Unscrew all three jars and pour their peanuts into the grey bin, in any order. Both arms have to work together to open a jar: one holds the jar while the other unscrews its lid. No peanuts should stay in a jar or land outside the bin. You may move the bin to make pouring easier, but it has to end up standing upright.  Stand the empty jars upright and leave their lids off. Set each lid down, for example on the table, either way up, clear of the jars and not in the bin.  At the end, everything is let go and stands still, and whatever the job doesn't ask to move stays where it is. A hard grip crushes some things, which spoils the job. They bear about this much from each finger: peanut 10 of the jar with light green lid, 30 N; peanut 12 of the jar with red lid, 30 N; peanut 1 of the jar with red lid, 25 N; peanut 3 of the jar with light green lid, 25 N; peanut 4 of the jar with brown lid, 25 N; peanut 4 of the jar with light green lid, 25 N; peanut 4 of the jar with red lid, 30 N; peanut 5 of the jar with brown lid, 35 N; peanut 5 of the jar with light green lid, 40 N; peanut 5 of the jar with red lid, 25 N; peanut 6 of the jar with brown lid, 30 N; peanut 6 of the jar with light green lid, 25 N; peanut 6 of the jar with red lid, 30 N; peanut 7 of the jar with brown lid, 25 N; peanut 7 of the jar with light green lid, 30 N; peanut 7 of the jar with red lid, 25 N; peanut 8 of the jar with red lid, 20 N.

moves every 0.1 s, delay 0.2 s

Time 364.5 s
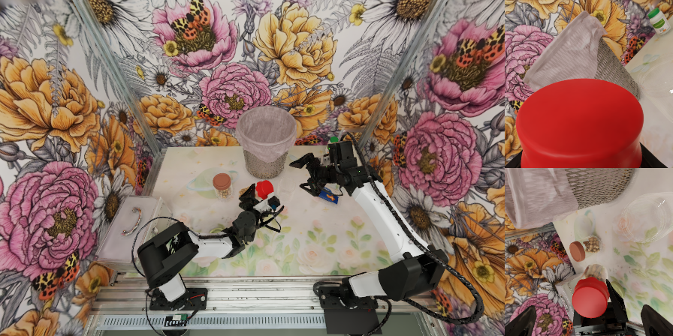C551 R534655365436563544543577452095 L503676364526500597567571481070

R499500479481504502500
R499501480480504502500
R497499481480504502500
R498500481482503501500
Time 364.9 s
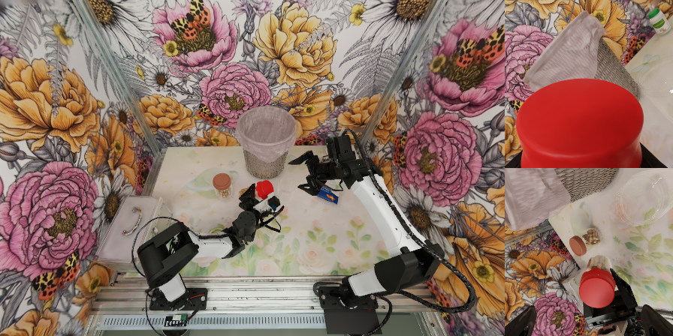C551 R532653364435566537537571440095 L503676364526500597567571481070

R498500480481503501500
R498500480480503501500
R500502482484503500500
R502504481487502499500
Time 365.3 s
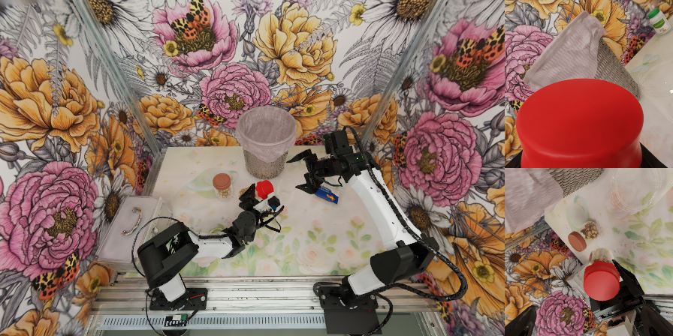C551 R530651364434568532533564431095 L503676364526500597567571481070

R503504481490501499500
R504503483492500499500
R504502484493500499500
R504502484493500498500
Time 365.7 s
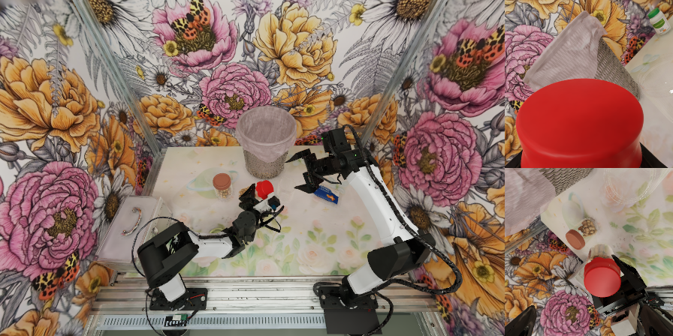C551 R529651363434569530532562428095 L503676364526500597567571481070

R504503484493500498500
R504503484493500498500
R504502485494500498500
R504502485494500498500
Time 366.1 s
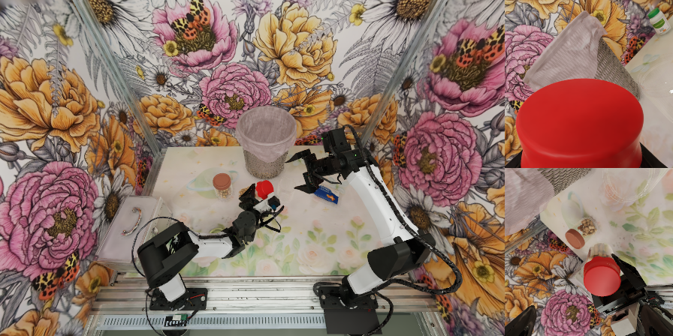C551 R529652363434569529531561427095 L503676364526500597567571481070

R504502485494499498500
R504502485494499498500
R504502485494499498500
R504502485494499498500
R504502485494499498500
R504502487495499498500
R503501488496499498500
R503501489496499498500
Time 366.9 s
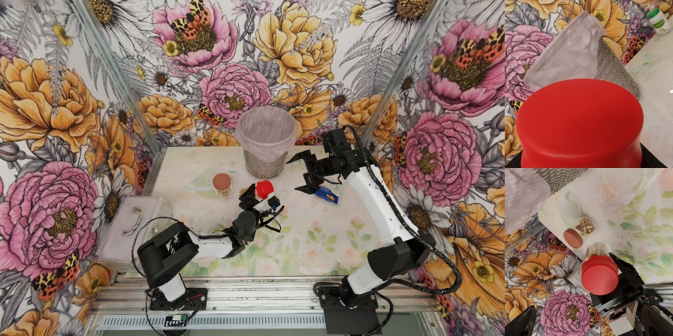C551 R529652362434569528532560426095 L503676364526500597567571481070

R503501489496500499500
R503501489496499498500
R503502489496499498500
R503502489496499498500
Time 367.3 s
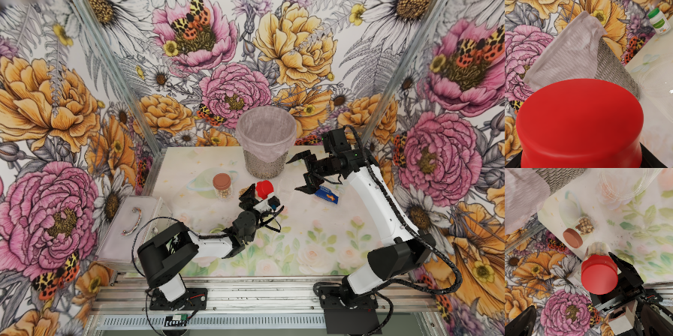C551 R529652362434569528532560426095 L503676364526500597567571481070

R503502489496499498500
R503502489496500498500
R503502489496500499500
R503502489496499499500
R503502489496500498500
R503502489496500498500
R503502489496500498500
R504502490496500498500
R504502490496500498500
R504502491497500499500
R503501492497500499500
R503501492
R503501492
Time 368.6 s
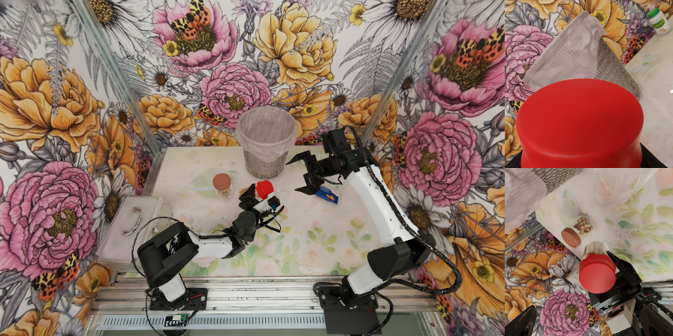C551 R529652361434570527532559426095 L503676364526500597567571481070

R500504492500496498500
R496506493502493497500
R489510494507488496500
R484514495510484495500
R481517497512481494500
R480516500514480493500
R480517501515480493500
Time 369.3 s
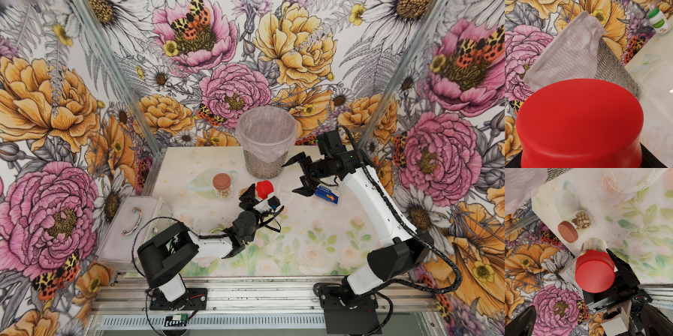C551 R524654360432570524543564436095 L503676364526501597567571481070

R480518501515480493500
R483520501515480493500
R484521501516480493500
R486524501516480492500
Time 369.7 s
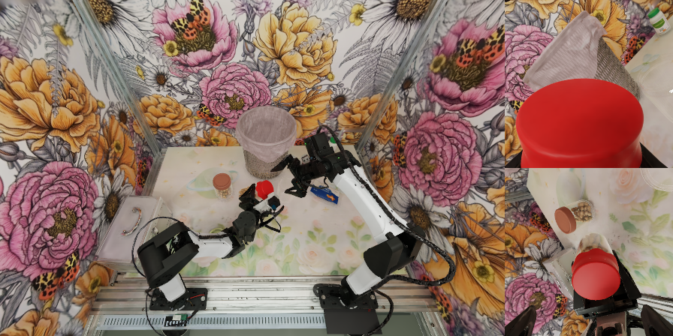C551 R517657360431569520557569456095 L503676364526501597567572481070

R486524500516480492500
R492518501512486494500
R493517501508491495500
R495516501505496497500
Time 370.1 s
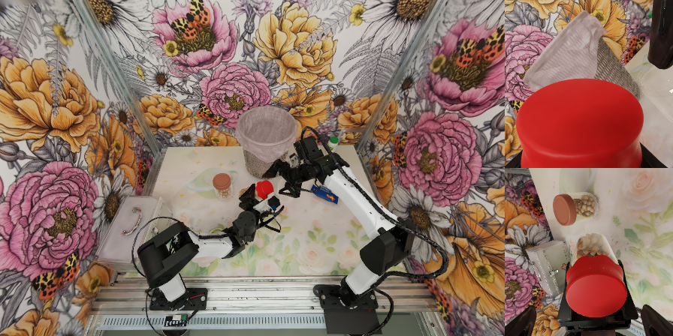C551 R511663360431570516567571478095 L503676364526501597567572481070

R493517500503497497500
R494517499501498497500
R496513500
R497513501
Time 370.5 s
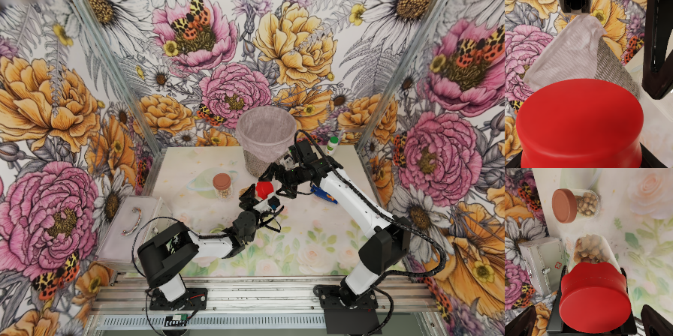C551 R508666360431570516569571484095 L503676364526501597567572481070

R497515500
R497516500
R498515499499501497500
R500511500499501497500
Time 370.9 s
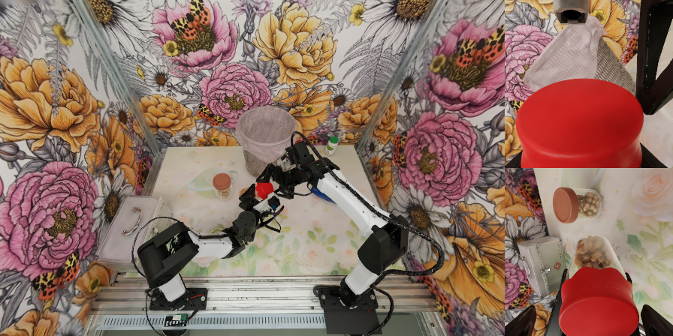C551 R506668360431570516569571486095 L503676364526501597567572481070

R502509500499502498500
R503508500498502498460
R503508499498502498460
R503507499498501498474
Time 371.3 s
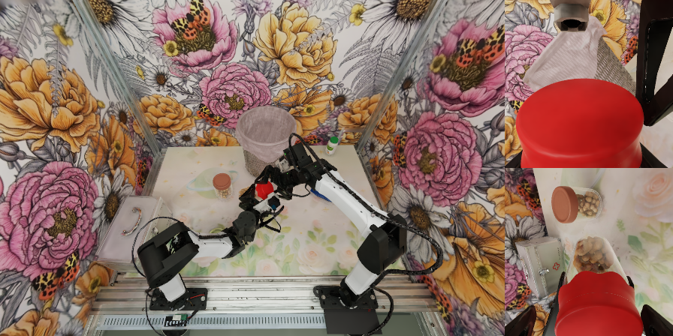C551 R506669360431570517569571486077 L502676364526500597568571481070

R501505498498500499486 L501502500
R501505498498500499486
R501505498498500499486 L501502500
R501505498 L501501500
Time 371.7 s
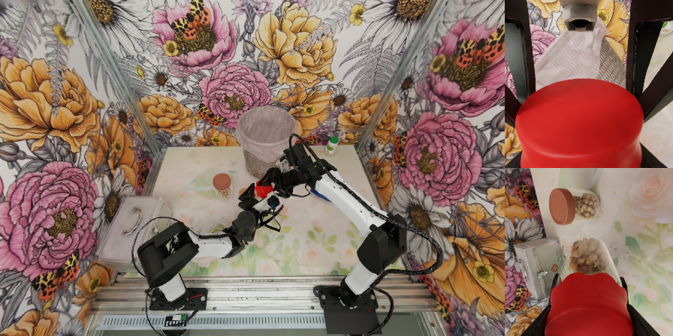C551 R506670360432571517570570485065 L502676365525500597568571482070

R501505498 L501502500
R501505498 L502502499
R501505498 L502501499
R501505498
R501504498
R501505498
R501505498
R501504498
R501504498
R501504498
R501504498
R501504498
R501504498
R501504498
R501503498
R501503498
R501503498
R501503498
R501503498
R501503498
R501503498
R501503498
R501503498
R501502498
R501502498 L501499500501500501526
R501502498 L501499500501500501526
L499498501501500499519
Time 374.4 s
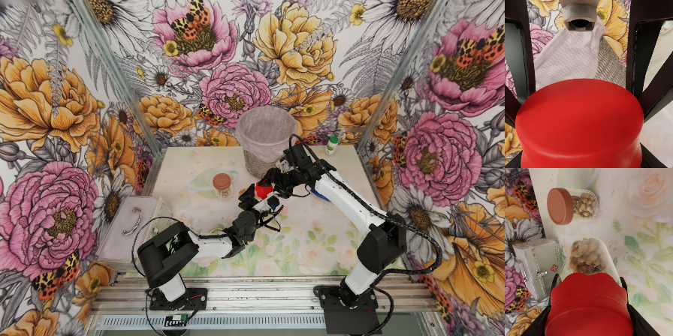C551 R506670360432572516570570484065 L502677364526501596567572481076

R499495500 L495498503500497497500
R499492502503500501490 L492498504500496495500
R499492502503500501490 L491498504500495495500
R503488501503502502490 L491497504500495494500
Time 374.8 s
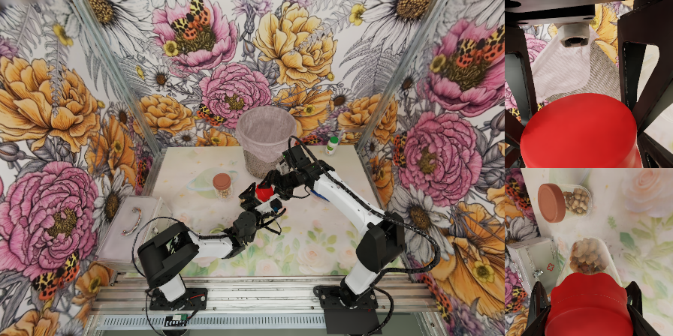C551 R506673359433573514571568482065 L505677363531501595563575479095

R507484499502503502490 L490498504499494494500
R512479497501506502490 L490497505499494494500
R515475495501509503490 L490498505499494494500
R516471495501510504490 L490496505500494493500
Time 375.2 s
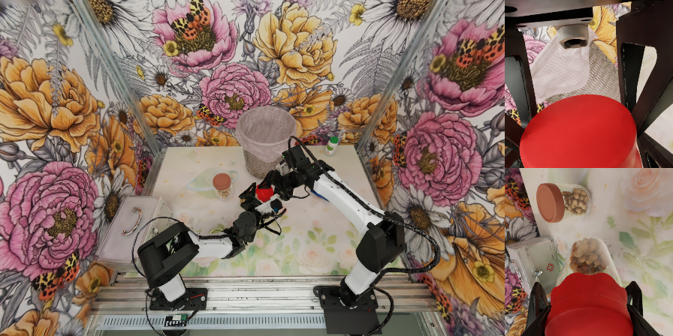C551 R507673359434574513571567480065 L505677363531502595562576478095

R514472497502508504490 L490495505500494493500
R512474499502508503490 L490495505500494493500
R511478499502508503490 L490495505500494493500
R511477499502509503490 L490495505500494493500
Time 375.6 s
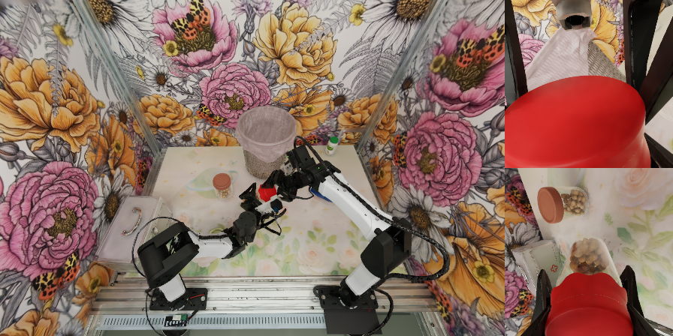C551 R510670357434573516569568474065 L505677363531502595561576478095

R512475498502509504490 L490495505500494493500
R512475499502509504490 L491496504500495493500
R512477499502509503490 L493496503500496494500
R510481500493517506490 L495496502501497495500
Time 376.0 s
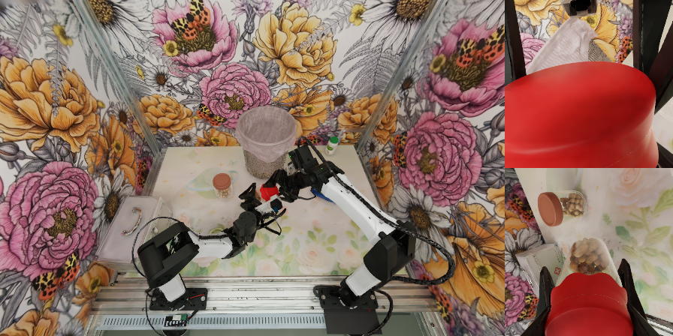C551 R511667356435573519567567468065 L504677364530502595563575479095

R508483500484526509490 L495496502501497496500
R507484500478532511490 L496496502501498496500
R506484501474535512490 L496497502500498496500
R506483501482527510490 L496497502500498497500
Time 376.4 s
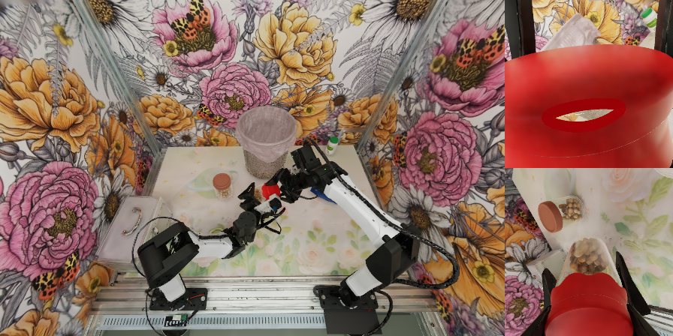C551 R512666356435574520553562443065 L504677364529501596565574480095

R505483501491518507490 L496498502500498497500
R505482502498510505490 L497497502501498497500
R505482502502506504490 L497497502501498497500
R505482501503504503490 L497498502501498498500
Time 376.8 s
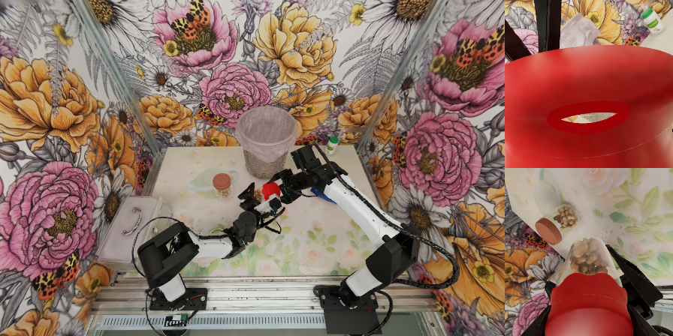C551 R512667356436574521539555426065 L504677364528501596565573480095

R505482501504503503490 L497498502
R505482501505502503490 L497498502
R505482501505502503490 L497498501
R505482501505502503490 L497498501
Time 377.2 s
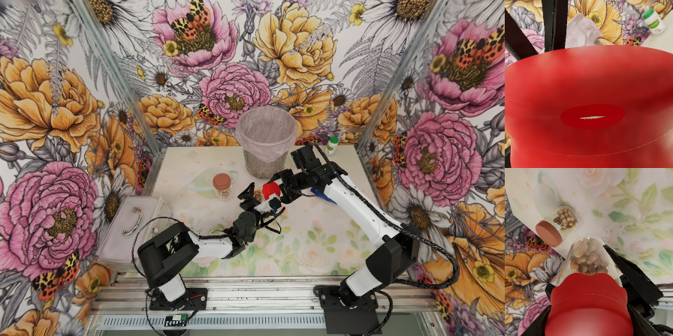C551 R512667356436574521538554425065 L504677364528501596565573480095

R504482501505502503490 L497498501
R504482501505502503490 L497498501
R505482501505502503490 L497498501
R504482501505502503490 L498499501
R504482501505502503490 L498499501
R504482501505502503490 L498499501
R504482501505501503490 L498499501
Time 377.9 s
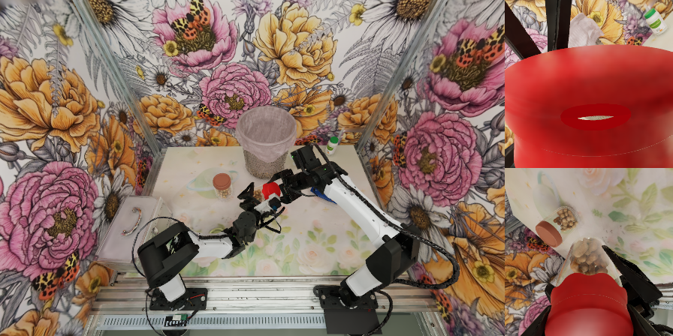C551 R512667356436574521538554425065 L503676364528501596566573481095

R504482501505501503490
R504484502505501502490
R504486502505501502490
R503487502504501502490
R503487502504501502490
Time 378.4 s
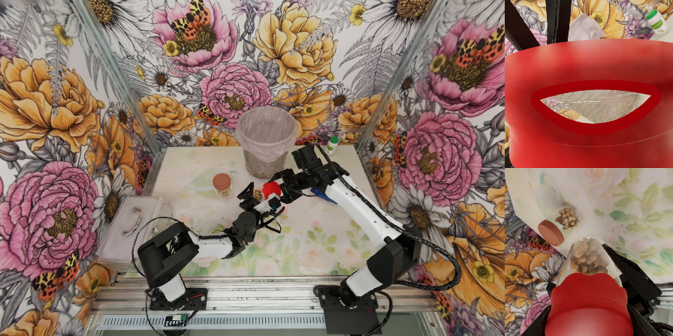C551 R513665356436573522537555425065 L503676364527500596567572481095

R503487502504501502490
R503487502504501502490
R503487502504501502490
R503488502504501502490
R501490502503501502490
R500494502
R499497503
R499497503
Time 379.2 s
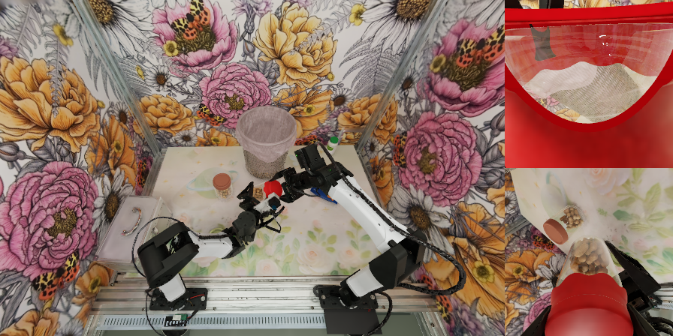C551 R514663356435572524536557426065 L503676364527500596567572481095

R499497503
R501496504500502501490
R503494504498504502490
R503494504498504502490
R501494503499503502490
R499494501 L500502500499500500461
R498494501 L500502500499500500461
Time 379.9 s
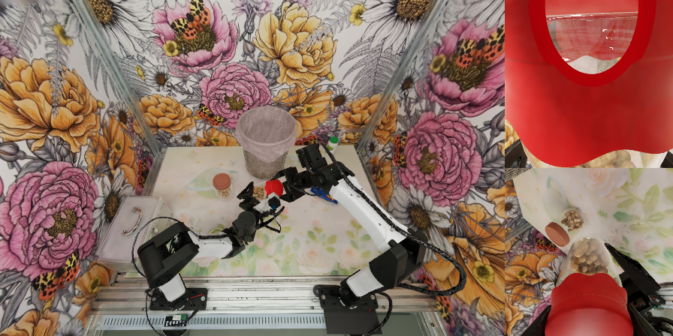C551 R515663357435572525533556424065 L503676364527500596567572481095

R499496500 L500500500500500500479
R501498500 L499500500500500500486
L499500500500500500486
L499500500500499500486
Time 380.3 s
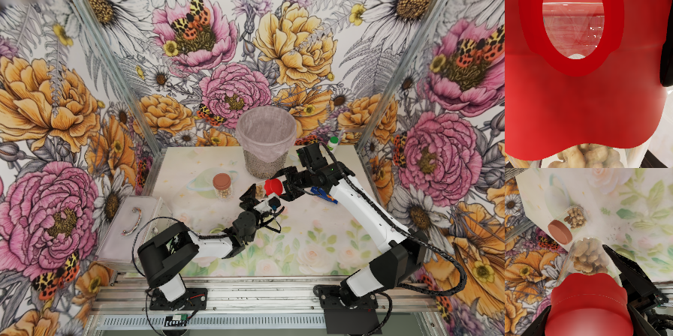C551 R514662357434571525532557424065 L503676364528500596567572481071

R502497500503496497490
R504495499507492496490
R504496500521477491490
R503498500534463486490 L498503501
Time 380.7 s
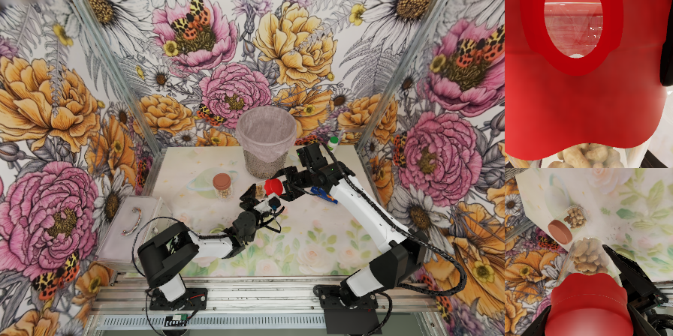C551 R515661356434571525533557425065 L504675364528499596567571481071

R502499500543453483490 L497503501
R502499500548448481490 L497504501
R502500500550446480490 L497504501
R502500500550445480490 L497504501
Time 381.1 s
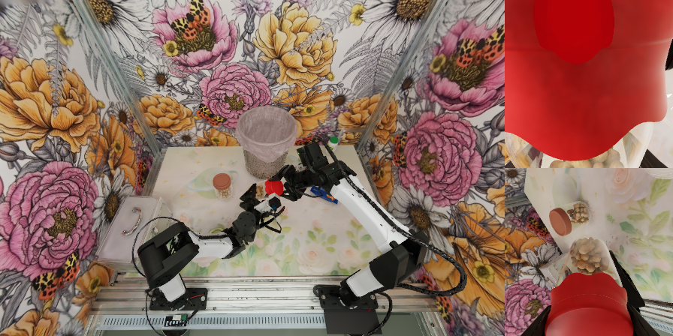C551 R515661356434571525562570465065 L504675364528499596567571481071

R504499499540457484490 L497503501
R505498499530468488490 L497503501
R508495498521477491490 L497503501
R510493497516482493490 L497503501
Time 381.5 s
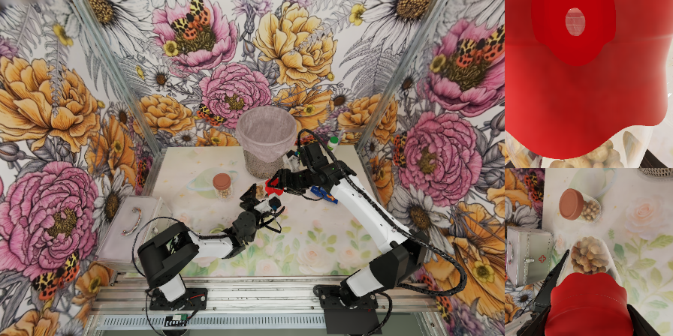C551 R515661356434571524575562523065 L504675364528499596567571481071

R513489495512486494490 L498501501
R514489494509489495490
R514489493505492496490 L503499499
R513491493502494497490 L504499499
